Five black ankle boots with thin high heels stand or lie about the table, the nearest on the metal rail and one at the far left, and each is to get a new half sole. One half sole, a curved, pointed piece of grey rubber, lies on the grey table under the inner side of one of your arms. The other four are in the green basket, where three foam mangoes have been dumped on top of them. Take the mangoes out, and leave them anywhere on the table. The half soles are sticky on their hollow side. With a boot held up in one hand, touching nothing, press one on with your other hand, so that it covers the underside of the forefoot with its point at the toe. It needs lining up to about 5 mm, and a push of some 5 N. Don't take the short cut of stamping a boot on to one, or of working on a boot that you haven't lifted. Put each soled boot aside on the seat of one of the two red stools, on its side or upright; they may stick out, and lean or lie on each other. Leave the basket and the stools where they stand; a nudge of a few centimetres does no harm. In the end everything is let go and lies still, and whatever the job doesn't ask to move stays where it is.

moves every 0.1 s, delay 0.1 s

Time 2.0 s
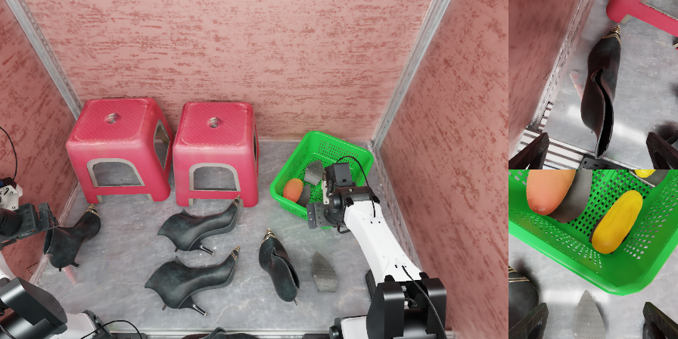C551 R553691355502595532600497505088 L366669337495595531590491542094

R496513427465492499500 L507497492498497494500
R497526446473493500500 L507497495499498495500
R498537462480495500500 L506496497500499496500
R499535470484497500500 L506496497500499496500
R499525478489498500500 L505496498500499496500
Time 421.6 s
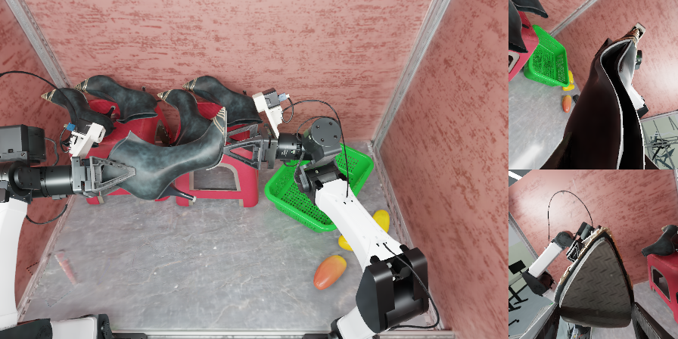C551 R485610356401486495489541591065 L441617341595517526528414456046

R506503495 L503503497
R506503494 L502502498
R506502494499501502500 L501501498
R506501494 L500501498
R506501494
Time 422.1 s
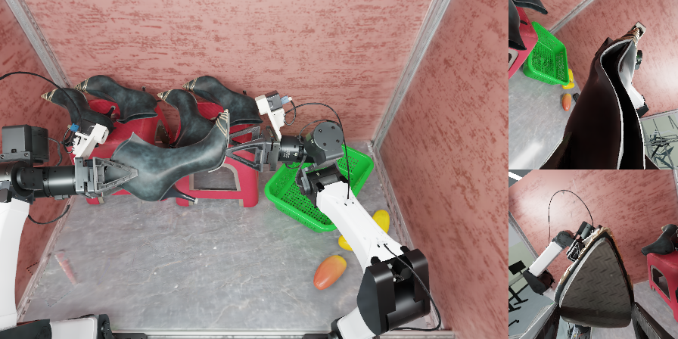C551 R486611355401486495489541591065 L442618341595518525528414457046

R506500495499502502500
R506500496
R506500496
R506500497 L498499501
R505500497 L499499501
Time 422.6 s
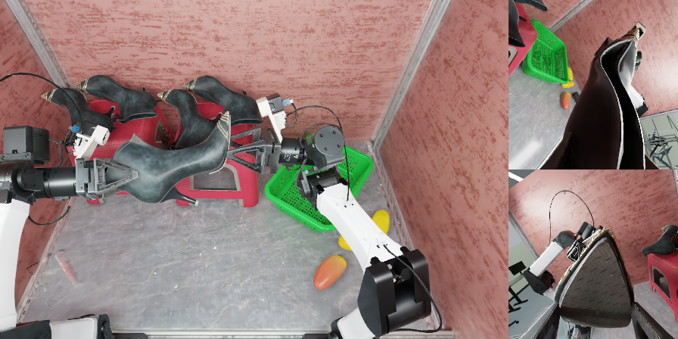C551 R486611355401485495489540591065 L442618340595519524528414458046

R505499497
R504499497
R503499498 L499498501
R502499499 L498499502
R502499500 L498499502
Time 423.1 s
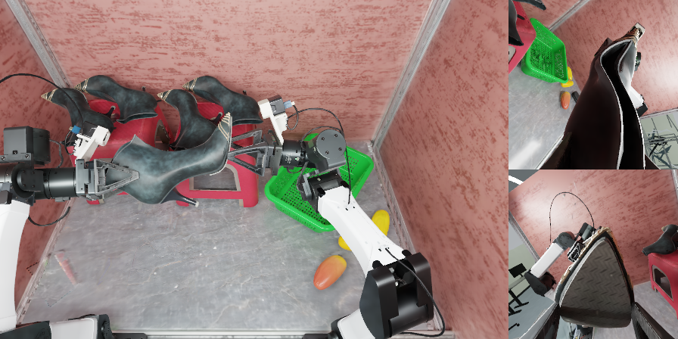C551 R487611354401484496489542590065 L443618340595519524527414458046

L498499502
L498499502
L499499502
L499500502
hold
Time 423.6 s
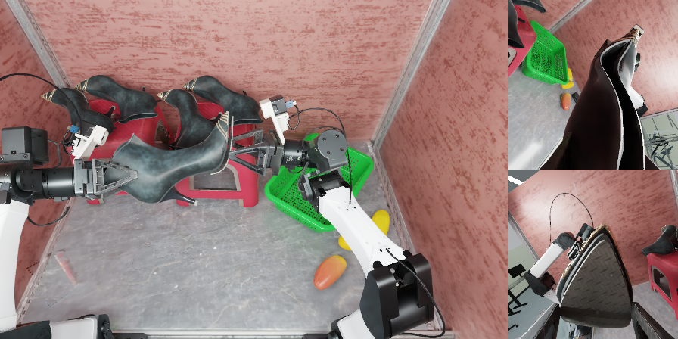C551 R487611354401484497490541590065 L442618340595518524527414457046

R498501499
R498502499
R498502499
R499501499
R499501500
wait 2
R503500496500498500500
R507499493501496500500
R514502491502495499500
R519505490502495499500
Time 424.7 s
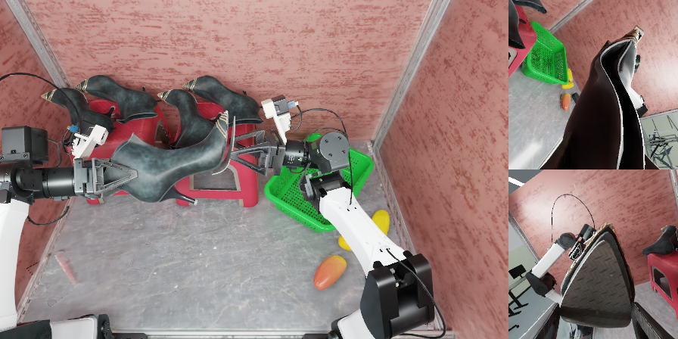C551 R489611353402483496489541590065 L442618340595518524527414457046

R519509495501496498500
R517513499499497498500
R511513503497498498500 L501498499
R506515508495499498500 L501498499
R499514511494499497500 L501498499
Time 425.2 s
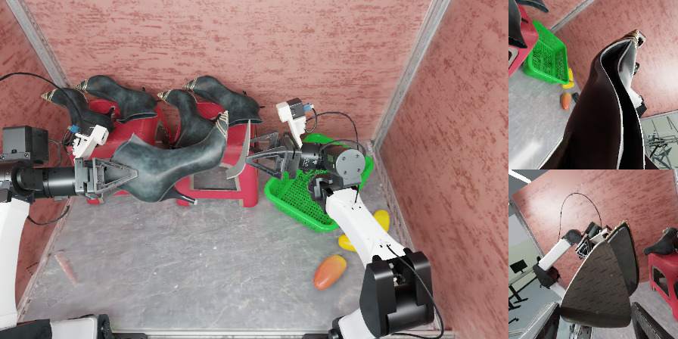C551 R496611351402483494487538592065 L442618341595518525528413458046

R495513513494500497500 L500498499
R490510513494501497500 L500498499
R486507514494501498500
R483502511495500498500
R482496508
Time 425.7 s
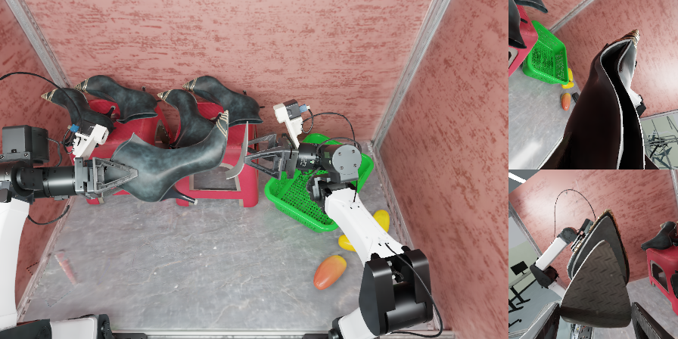C551 R494614353401485494488542590065 L442618341595518525528414458046

R484494507
R485495507498501500500
R489496506
R491495504500501500500
R494497505
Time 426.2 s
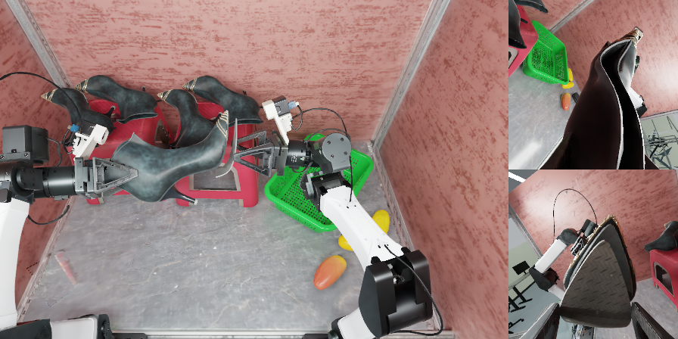C551 R489612353401485493488542590065 L442618341595518525528414458046

R495497504
R496497504
R496497503
R497497503
R497497503
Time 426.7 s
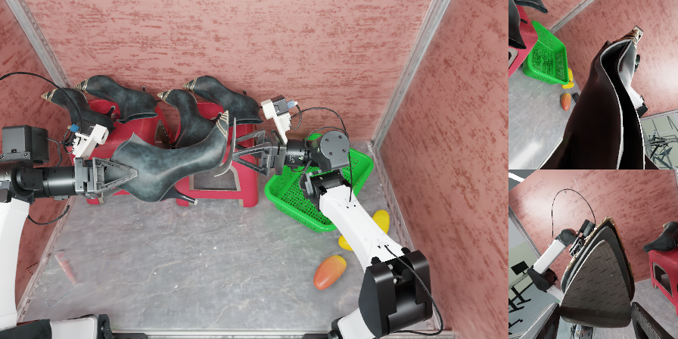C551 R489612354401485494488542590065 L442618341595518525528414457046

R497498503
R498501503
R498502502
R499503502
R499502502
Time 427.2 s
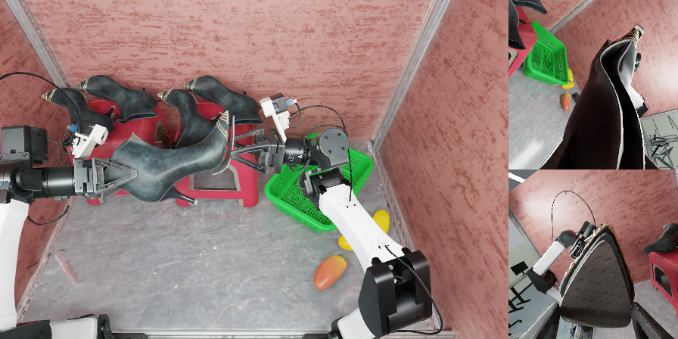C551 R488611354401485494488542590065 L442617340595518525528414457046

hold
hold
hold
hold
R500501501499500499500
R499503502
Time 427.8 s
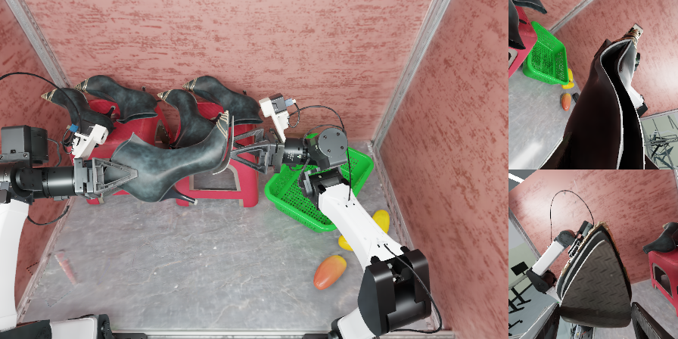C551 R488612355401485494488542590065 L442617340595518525528414457046

R499500501500501498500
R498498501
R496497499
R494497497500500499500
R493496497501498499500
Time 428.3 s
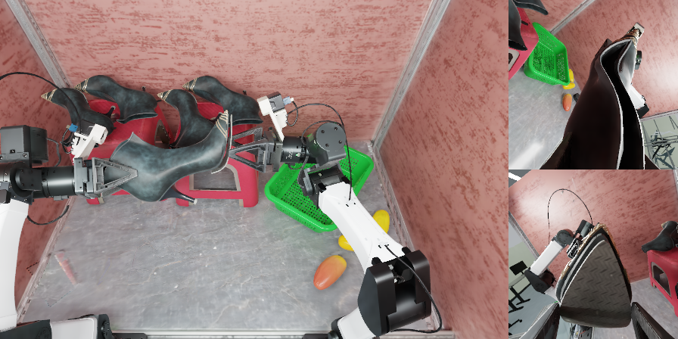C551 R487611355401487495489543590065 L442618341595519525528414457046

R493496497501497499500
R492496497502496499500
R491497497502496499500
R490498496502495499500
R489498495502494499500
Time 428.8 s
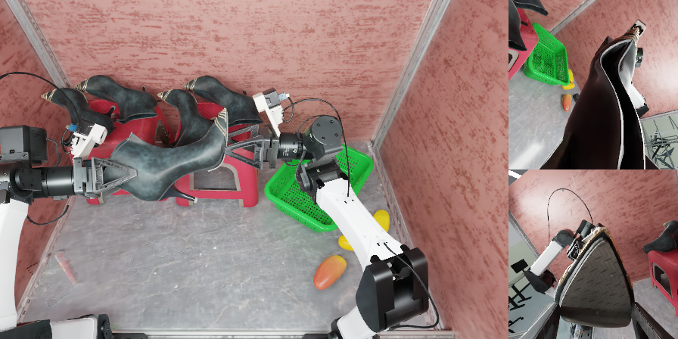C551 R485610356401488493488543590065 L441617341595518525528414457046

R487498494502494499500 L501502499
R486498493502493498500 L502502499
R484498492502493498500 L502502499
R483499491503493498500 L503502499
R483501490502493499500 L503503499
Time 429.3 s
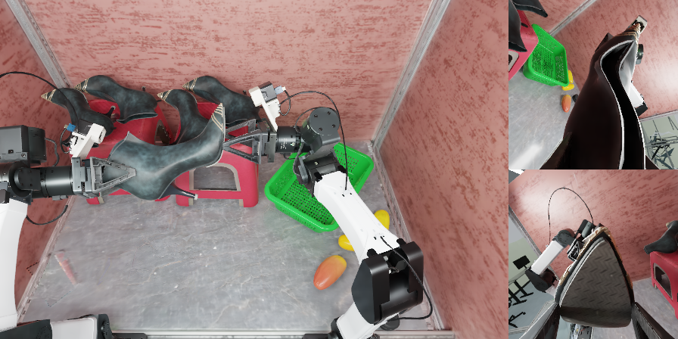C551 R484608358401490490487542590065 L441617341595517526527414457046

R482501489502493499500 L503503499
R500500500500500500500 L503503499
R500500500 L503503498
L503503498
R499501498 L503504498
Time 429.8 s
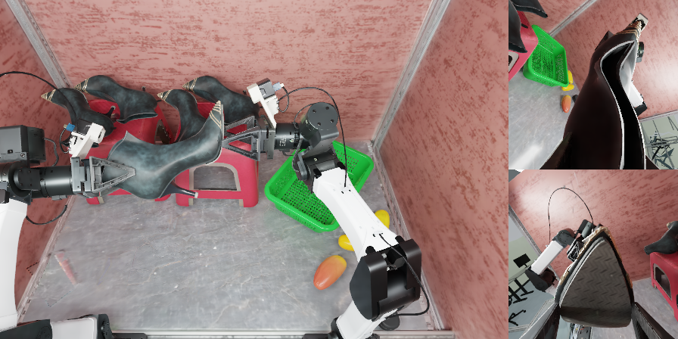C551 R483608358401490489486541590065 L441617341595517526527414456046

R500499497 L503504498
R500498496500499501500 L503503498
R501498495 L503503498
R502499495500499503500 L503504498
R503500495500499503500 L503504499
R504502495500499503500 L502504500
R504502495499499502500 L501504501
R504503496 L500504501
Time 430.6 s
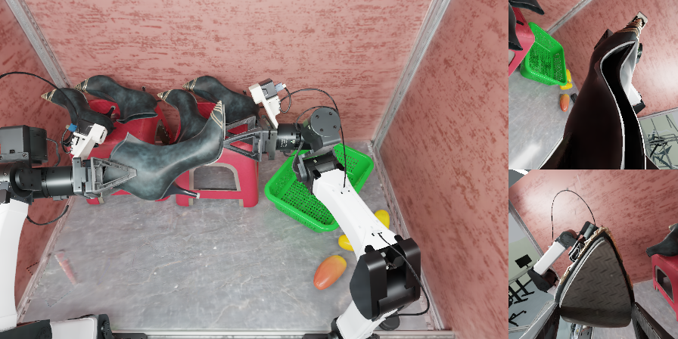C551 R484607357401488488485540590065 L442617340596517524526414456046

R503504497498499502500 L499504502
R503505497 L499503502
R503505499 L498503503
R502505499 L498503503
R502504499 L498502503
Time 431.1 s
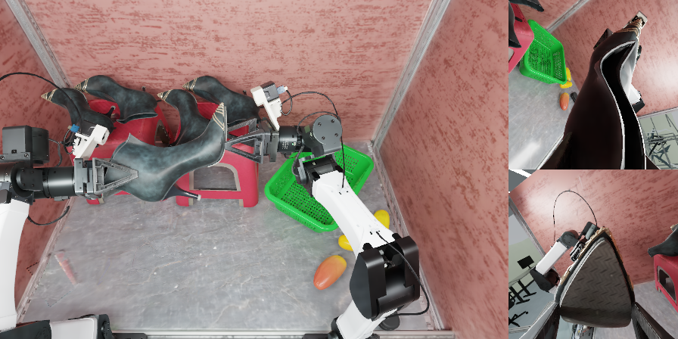C551 R485608357402487488483541590065 L442617340596517523526414457046

R502503499 L498502503
R502503499 L498501502
R502503499 L498502502
R502503499 L498501502
R502503498 L499501502
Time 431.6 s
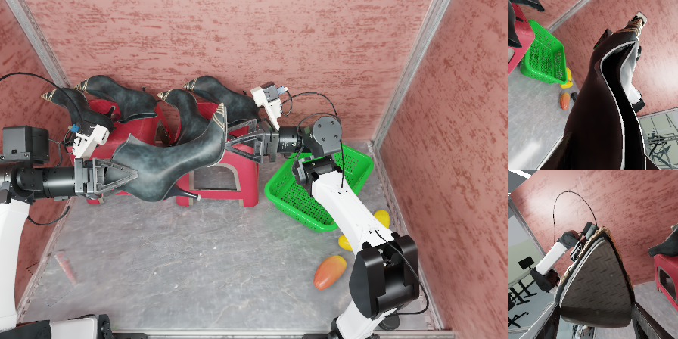C551 R485608357402486488483541589065 L442617340596518524527414457046

R502502498
R502501498
R502499498
R501499498
R501499498
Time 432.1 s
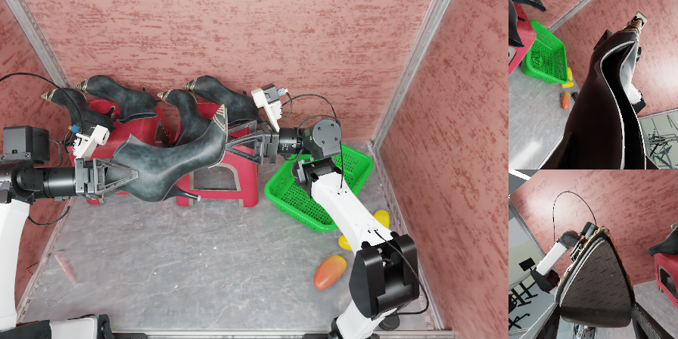C551 R485609357402486488483543589065 L442618340595518524527414457046

R501499497
R501499498
R500499498
R500499497
R500499498
R501499498
R501499498
R500499498
R500499498
R500499498
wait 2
R500499499500500500519
R501499499500500500519
R500499500499500500511
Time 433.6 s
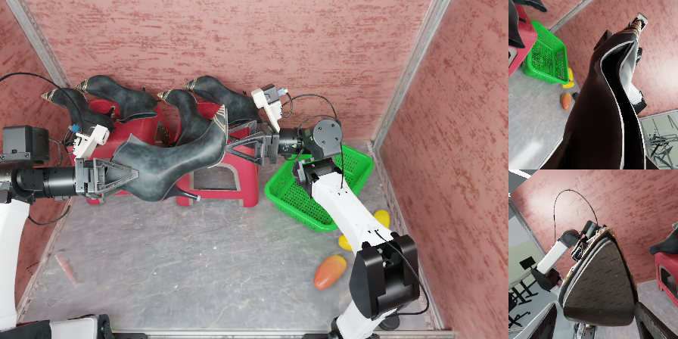C551 R485609356402486487482542589077 L442618341595519524528414457046

R500500503 L501499498
R499501503 L501499498
R499501503 L501499498
R499500503 L501499498
R500501503 L501499498
R502500502499501500508 L501499498
R505499500500500501508 L500499498
R507500500500500501508 L501498498
R510501501 L501497498
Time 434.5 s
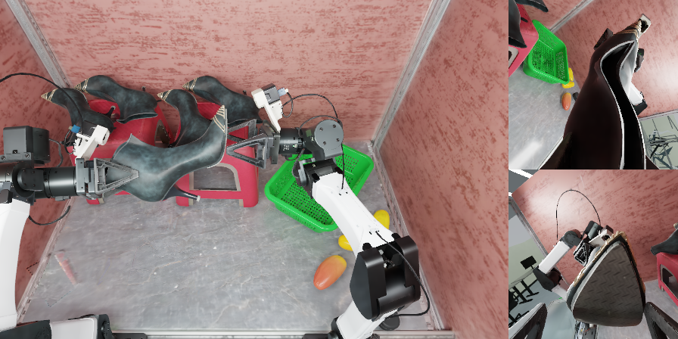C551 R486608356402486487482542589091 L442618341595519524528414458046

R508505504 L501498498
R506509506498500499500 L501498498
R502511506497500498500 L501498498
R501512507496500498500 L501498498
R500512508496500498500 L501498498
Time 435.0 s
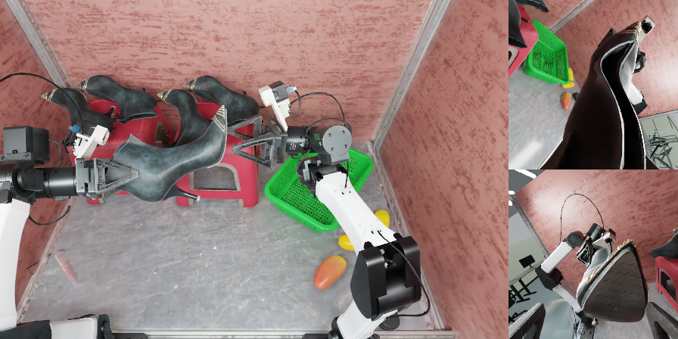C551 R488606355402485486482539590093 L442618341595519525528414458046

R499512508496501499500 L500498498
R499512508496501499500 L500498498
R499511508496501499500 L500498498
R499509507497501499500 L500498499
R500506506 L500497499
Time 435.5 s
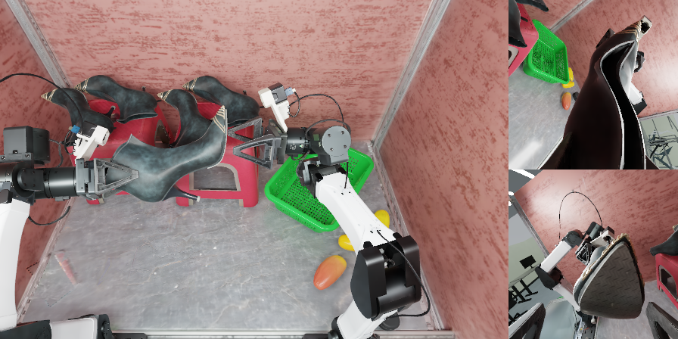C551 R489608355402486487482541590093 L442618341595519524528414458046

R499505505 L500497499
R499504504 L500497500
R499503503 L500498500
R500501502
hold
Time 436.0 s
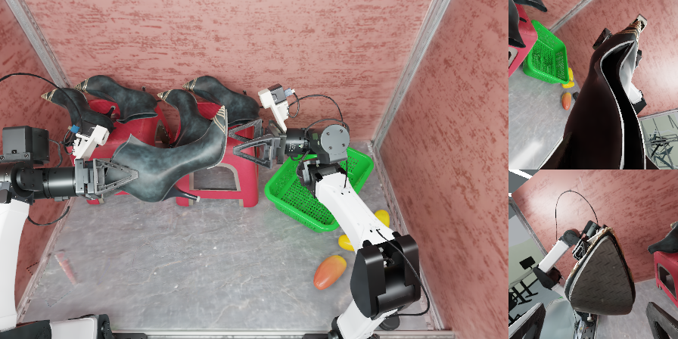C551 R488609357402486488483542589093 L442618340595519524528414457046

hold
hold
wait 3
R505497496501499501500
R509496492502498501500
R515498492502498501500
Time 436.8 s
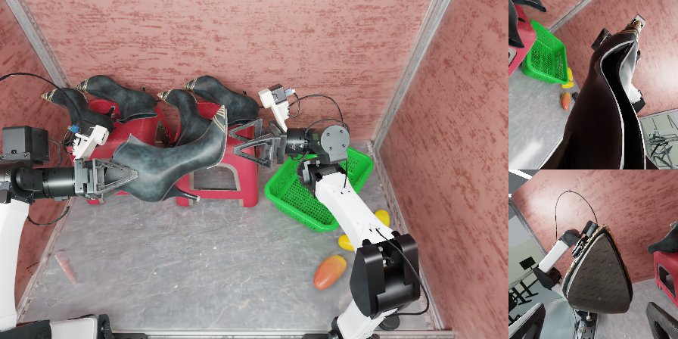C551 R489609357402486488483542589093 L442618340595518524527414457046

R519501492
R521503502493499499500
R522504510486501499500
R533489511486509505500 L498501511497495503490
R543474508490517510500 L495502521494490505490
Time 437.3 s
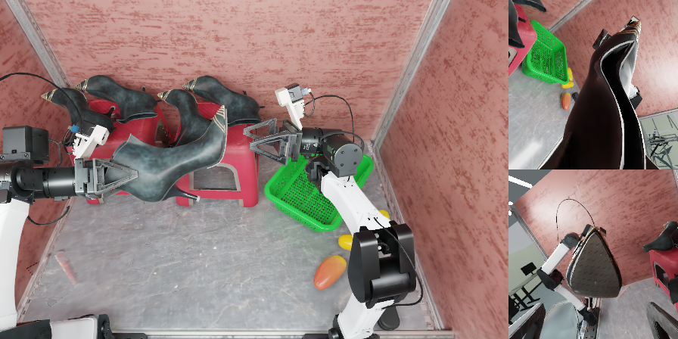C551 R498610360402484492485548587093 L442618340595518524527414457046

R546465495497520513500 L490499537492482507490
R543458481503519513500 L486498550490475509490
R529465478506513509500 L481494562490468508490
R519477483505509506500 L477489569491464505490
R509490493502505504500 L472483573492459500490
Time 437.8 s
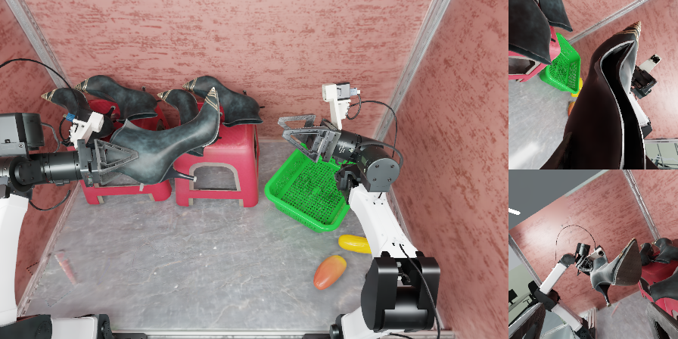C551 R515599357405472514500547588093 L438616355586528542540411477046

R504496498499503503500 L467477577495456497490
R501496498 L464470577498454492490
R501495497 L460464576501453489490
R501494496 L457459573504452485490
R501494495 L454455570508452483490
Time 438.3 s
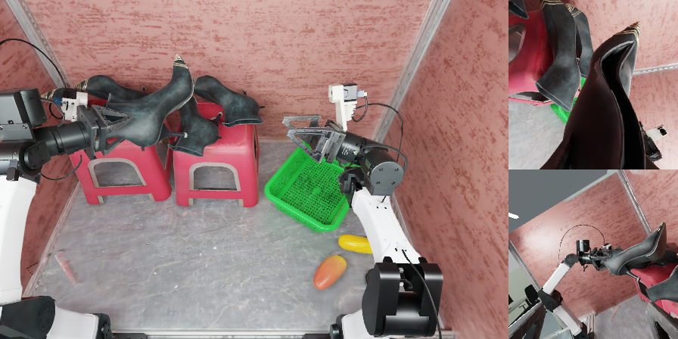C551 R516599358406471517501548588093 L430613376566531569537407506046

R500495495 L452453566511453480490
R500496497 L450451562514454478490
L447451558517454476490
L446451554519454474490
L446459551522456475490
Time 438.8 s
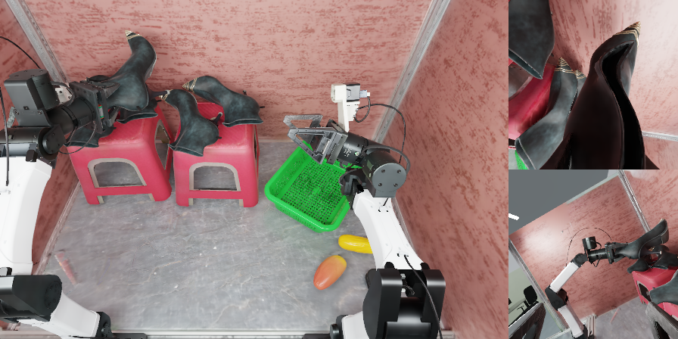C551 R516597356406470517501547588093 L418609399535524590510403522046

L446466549523457476490
L454488542520464483490
L463512537514471489490
L473522525510478494490
L480519516509484497490
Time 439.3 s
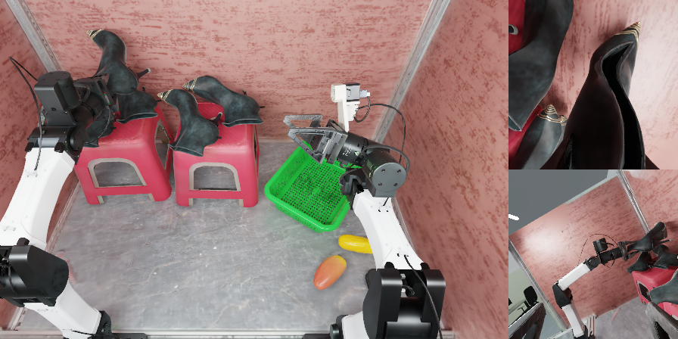C551 R516598356406470517501548588093 L406621417506519598484403520046

L484501507511487499490
L486484503513488500490
L485476501513488500490
L485475500513488500490
L485475500512488500490
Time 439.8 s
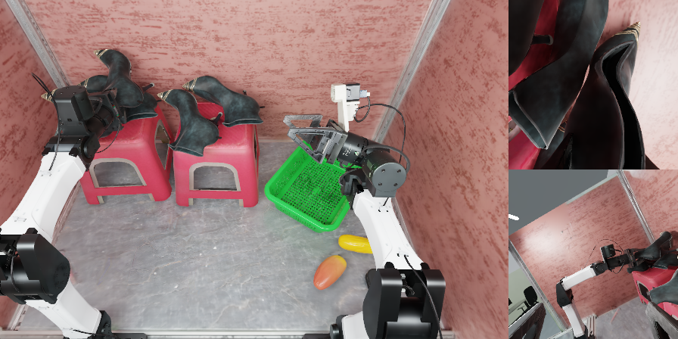C551 R516598356406470517501548588093 L406629418505521598483404522046

L485474499512488500490
L485474499512488500490
L485474499512488500490
L485474499511489500490
L486474498511490500490
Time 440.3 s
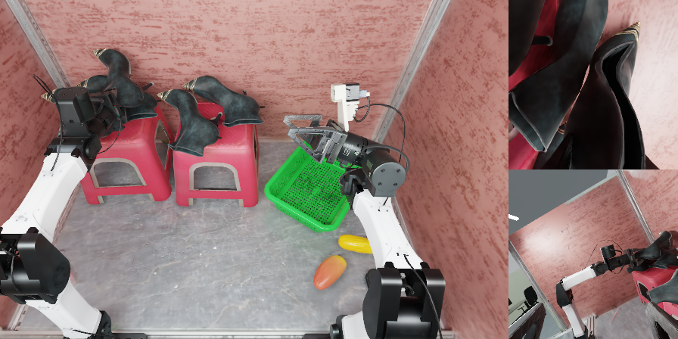C551 R516598357406470518501548588093 L406629419502519598482404520046

L487474498510491501490
L490477497509493501490
L494480497507496501490
L498485497505498500490
L500493498
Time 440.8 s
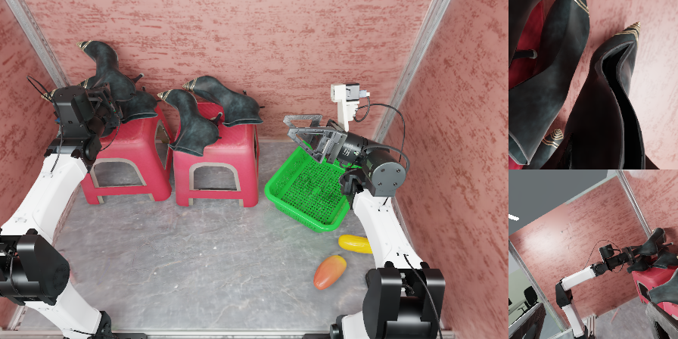C551 R516598357406470518501548588093 L402622418494511599481402509046

hold
L502505501
L502506501
L502506501
L501506501
L501506501
L500506501
L500505501
L500505501
L500505501
L500504501
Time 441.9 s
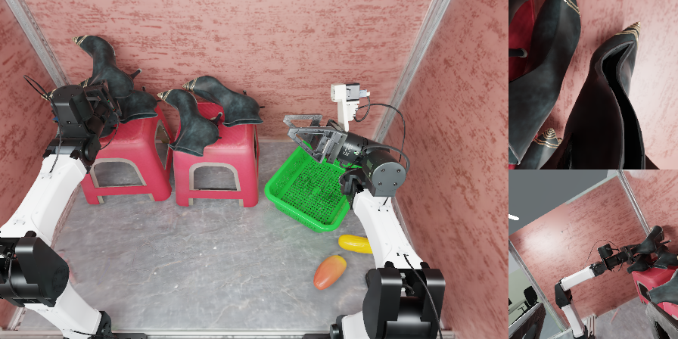C551 R516598357406470518501548588093 L403621418494509599481402508046

L500503501
L500503501
L500502501
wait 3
L501502501502500500490
L502507500
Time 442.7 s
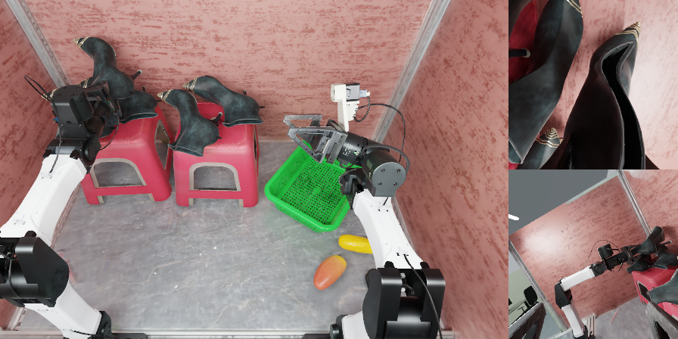C551 R516598357406470518501548588093 L403622418494510599481402509046

L503510499
L504507498503500500490
L504501497505500500490
L503500496505500500490
L502503495503500500490
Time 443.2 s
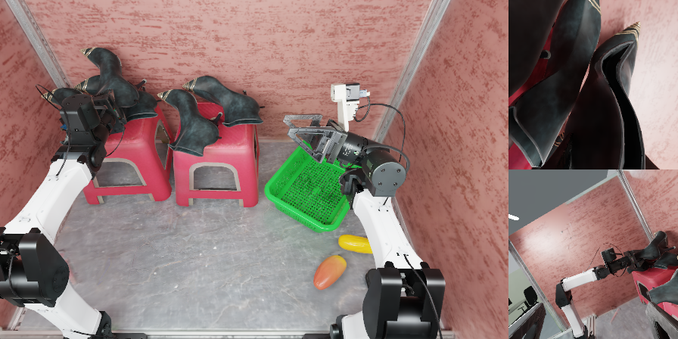C551 R516598357406470518501548588093 L403630419494512599481402511046

L501503495
L501505496
L501504496
L501503496
L501502496
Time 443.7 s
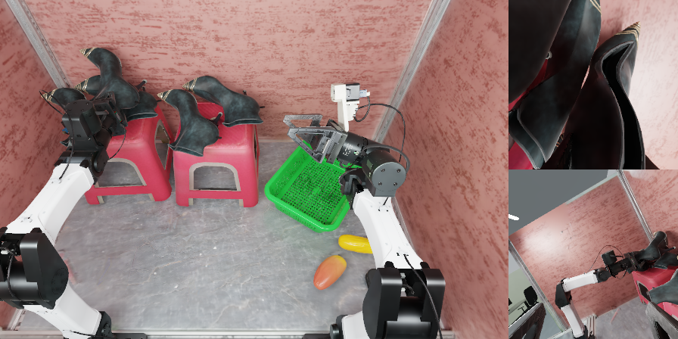C551 R516598357406470518501548588093 L404631418494509599481402508046

L501502496
L501502496
L501502497
L501502499
L500502500
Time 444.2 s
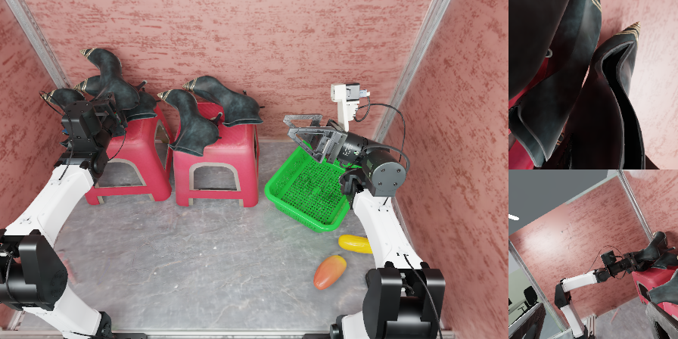C551 R516598357406470518501548588093 L404631418495509599481402508046

L499502500
L499502500
hold
L500502500
L500502500
hold
L500502500
L500502500
hold
L500502500
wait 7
L500502500498500500514
L500502500498500500508
L500502500499500500506
L500497501
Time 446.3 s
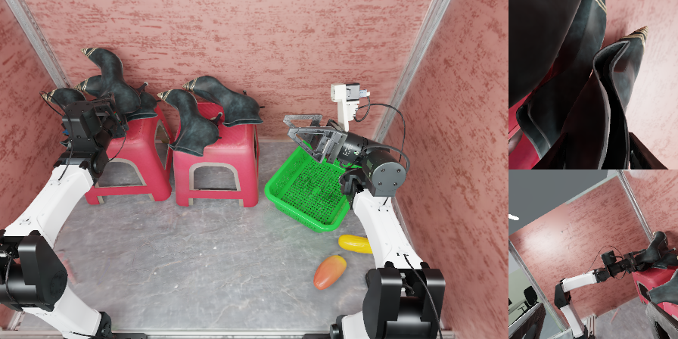C551 R516598357406470518501548588093 L404633417495513599481402512053

L500493501
L500493501
L500493501
L500495501502500502505
L500497501501499504505
L500500501499499506515
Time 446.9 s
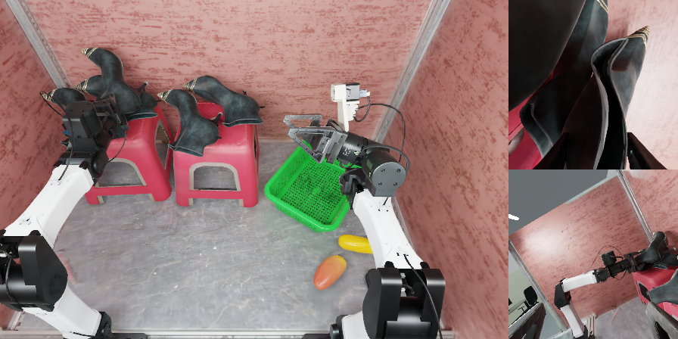C551 R516598357406470518501548588093 L404633417495512599482402511057

L501503500498500508512
L501505500496500509518
L501509500495500509512
L501511499494500509518
L501515499492499509512
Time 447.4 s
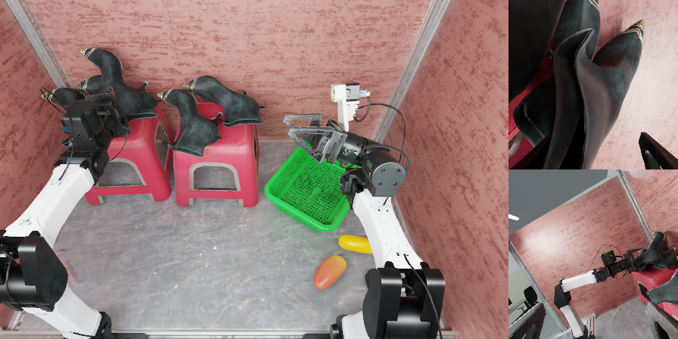C551 R516598357406470518501548588093 L405631417494511599488401511083

L500516499492499508507
L500516499492499507500
L500517500493499506500
L499516500493500504500
L499515500494500503500
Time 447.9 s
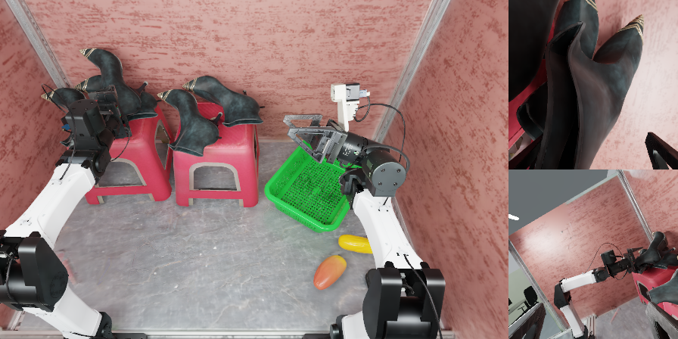C551 R516598357406470518501548588093 L406632417493513599494401513093

L499515500494500503500
L499515500494500503500
L499514500495500502500
L499511501496500501500
L499508501
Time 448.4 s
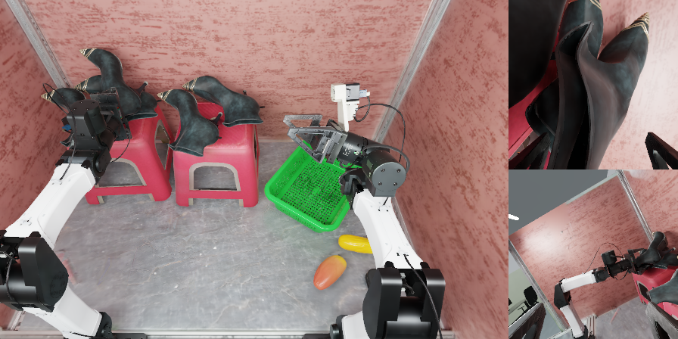C551 R516598357406470518501548588093 L406634417493516598497401516093

L500506501
L500504501
L500503502
L500503502
L500503502
L500503502
L500503502
L500503502
L500503501
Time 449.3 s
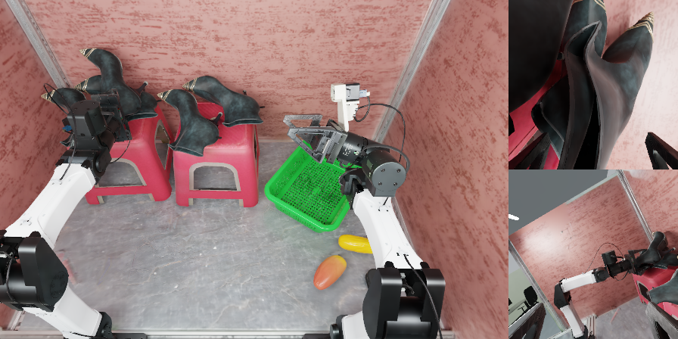C551 R516598357406470518501548588093 L406635417493518598497402518093

L500501501
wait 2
L503500496501499503500
L505500491502498507500
L508503479500498506500
L512502466500499504500
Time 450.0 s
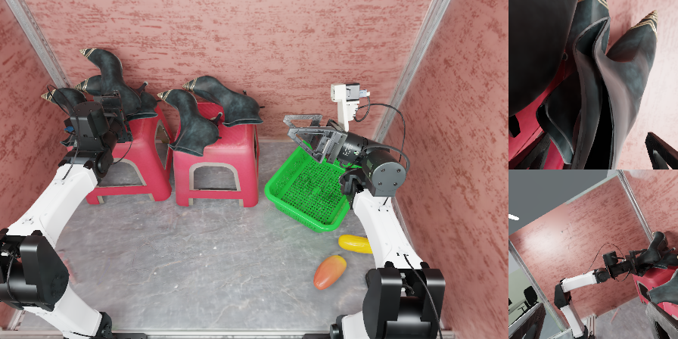C551 R516598357406470518501548588093 L408639416492520598501402520093

L508492455500499502500
L504485449500499501500
L500484449
L499490450
L499495452497499501500
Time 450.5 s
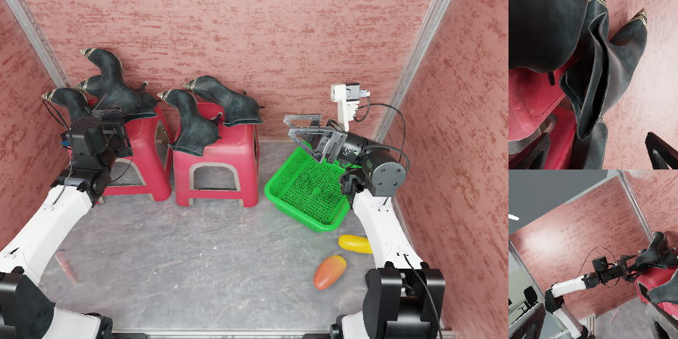C551 R516598357406470518501548588093 L411635401493519598502402519093

L499497453496499501500
L498497452496498501500
L498497451496498501500
L497498452496498501500
L496499453496498501500
